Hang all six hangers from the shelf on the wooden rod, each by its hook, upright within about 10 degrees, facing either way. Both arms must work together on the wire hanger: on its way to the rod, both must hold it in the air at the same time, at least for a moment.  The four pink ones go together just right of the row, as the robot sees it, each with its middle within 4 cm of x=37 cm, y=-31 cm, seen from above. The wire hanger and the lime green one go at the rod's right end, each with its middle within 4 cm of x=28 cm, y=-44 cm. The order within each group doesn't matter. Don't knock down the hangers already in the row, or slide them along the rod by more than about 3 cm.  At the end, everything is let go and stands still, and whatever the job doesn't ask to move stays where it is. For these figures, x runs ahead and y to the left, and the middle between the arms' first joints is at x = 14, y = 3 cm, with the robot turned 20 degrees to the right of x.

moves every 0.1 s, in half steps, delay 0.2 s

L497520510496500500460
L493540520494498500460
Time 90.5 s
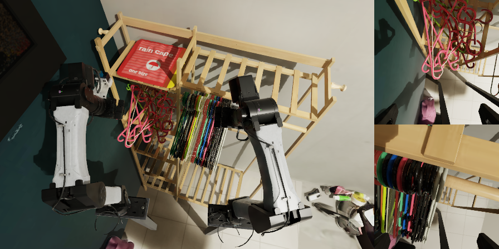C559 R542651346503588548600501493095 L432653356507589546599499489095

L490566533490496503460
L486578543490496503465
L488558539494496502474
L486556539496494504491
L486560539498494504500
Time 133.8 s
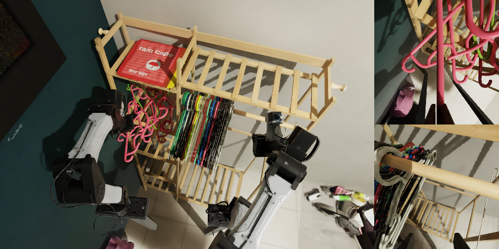C559 R565659337492563577600506505044 L436695360503595531597490522008

R450464507497490510500 L523472449487494487493
R440466503495488512500 L527476442485494487493
R422458506493480512500 L531472436483494485493
R446466503495488510500 L525476447487496487493
R448470499493490510500 L525476447487494487493
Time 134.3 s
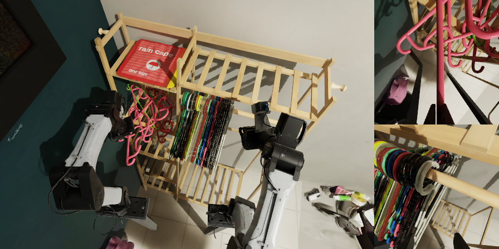C559 R552653340477564573597513519044 L440692353508596525595485527008

R440472495491488511500 L527476440485494487493
R420464494491482511500 L533472434483494485493
R446466493496488508500 L523476447487496489493
R447472489492490508500 L523476445485496489493
R441474485488490509500 L525478439483496489493
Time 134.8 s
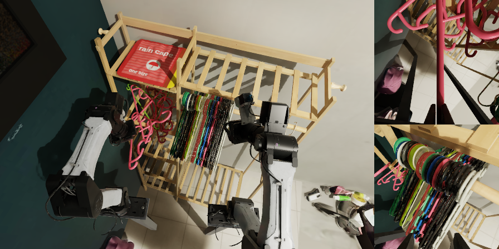C559 R537649341463567564592522531044 L445688345514597520593481530008

R421468482489484511500 L530474430481496487493
R447474487492490506500 L523478443485496489493
R453476480490494507500 L521478441483494489493
R445476477488492507500 L521478439481494489493
R424472470486486509500 L524474431481496487493
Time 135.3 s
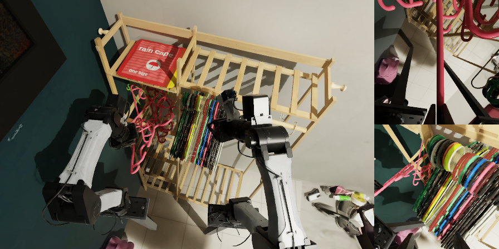C559 R524646338453569555587529539044 L449685338518597513592478533008

R449478479490492507500 L519478443485496491493
R453482477488494507500 L515480445485496491493
R448482471486494505500 L515482447484496493493
R430476462484490507500 L515480443483496491493
R452480473488494505500 L513482451488498493493
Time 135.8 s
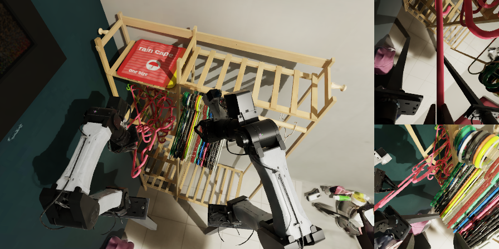C559 R511644334446572544582536544044 L452682331522597507590477536008

R456484472486500505500 L510484455488496493493
R452488465482500505500 L510484457488498495493
R433486454480496507500 L510484455488498495493
R454486468486500507500 L508486462490498495493
R456492472482508507500 L504488466492498494493
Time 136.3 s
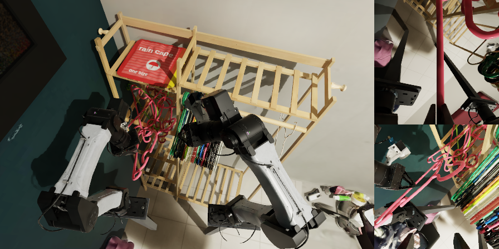C559 R498642326441574531578543546044 L454681327525597503589476538008

R454492472478512507500 L502490472492498496493
R444494467476510509500 L503490476492498496493
R457490480482510507500 L501490478494498496493
R465494490484518509500 L503492478494500496493
R468494498485522511500 L501492478494500498493
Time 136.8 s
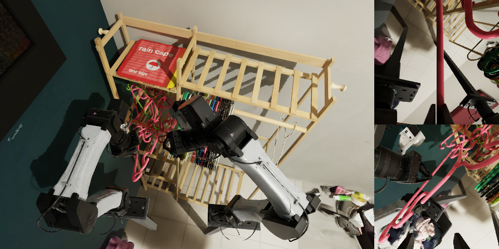C559 R487644317439577519577551539044 L455680325526597502589476539008

R466496498485522511500 L501492478494500498493
R472500503486518509500 L501492478494500498493
R476508507486518507500 L501494478494500498493
R481508511488518507500 L501494478494500498493
R481508511490518507500 L501494480
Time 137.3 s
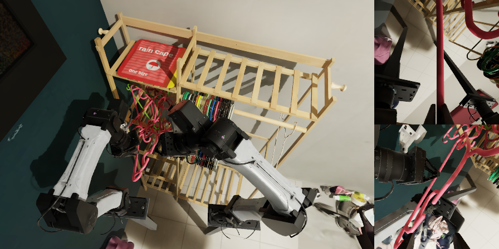C559 R482645315438577516578558525044 L455680325526597502589476539008

R483506511492516506500 L501494484
R483506511492516506500 L501494484
R483508511492516506500 L501494486
R485502511494512506500 L501494486
R489498511498508504500 L501494486
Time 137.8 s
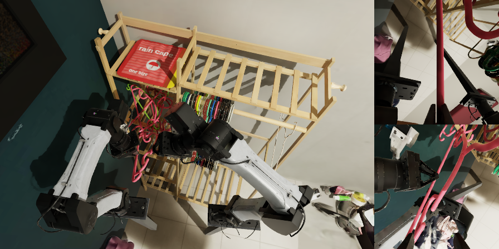C559 R480648315438577516579561512044 L455680325526597501589476539008

R492494508502504504500 L501494486
R492494508 L501494486
R494494508 L501494488
R494494506 L502496492
R494494506 L502498494
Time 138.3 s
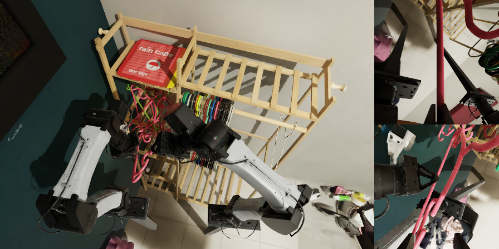C559 R479649316438577516578562507044 L455679324526597500589476539008

R494496506
R494496506
R496496506
R496496506
R496496506
R496496506
R496494506
R496494506
R496496506
R496496506
R496496506
R496494506
R496496506
R496496506
R496496504
R496496504
R496496504
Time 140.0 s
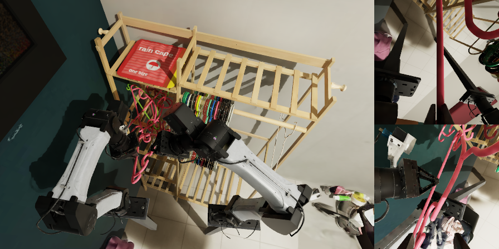C559 R478649316437576517578562507044 L455679323527596499589476540008

R496496504
R496496504
R490504507496508502500
R484514507488516505500
R478526509478526509500
R474534509472534509500
R470532510471538512500
R470524510473538513500
R475518511477532513500
